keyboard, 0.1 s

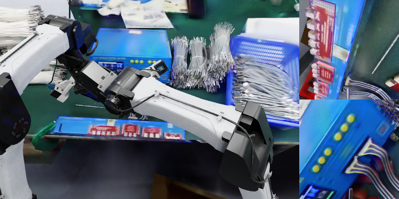R -18 521 368, 23 60 77, 57 56 -61, 29. L -146 583 334, 32 91 -28, -14 34 93, 2. Camera 698, 3 87 50, 100 -3 0

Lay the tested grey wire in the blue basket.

R> r1 s1 x29 L> x2
